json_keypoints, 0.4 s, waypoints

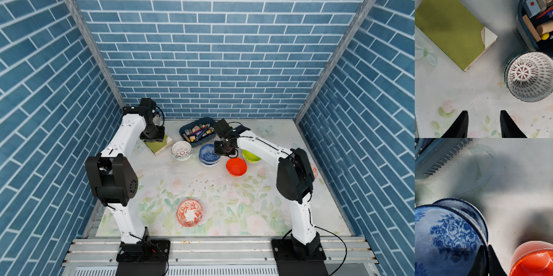R 417 -17 97, 30 16 -94, 2 -99 -16, 6. L 439 299 179, 29 0 -96, -1 -100 0, 38. Camera -55 63 796, 63 -1 -77, -1 -100 1
{"right": {"points": [380.5, -36.6, 209.5, 416.5, -4.4, 98.8, 417.0, -30.3, 94.6]}, "left": {"points": [404.2, 299.6, 293.5, 438.5, 270.3, 178.6, 439.3, 328.1, 178.6]}}

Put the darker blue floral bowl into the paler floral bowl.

{"right": {"points": [384.2, -33.7, 193.2, 422.8, -1.3, 83.9, 422.9, -21.0, 79.9]}, "left": {"points": [404.3, 299.6, 293.4, 438.4, 270.1, 178.5, 439.2, 328.2, 178.5]}}
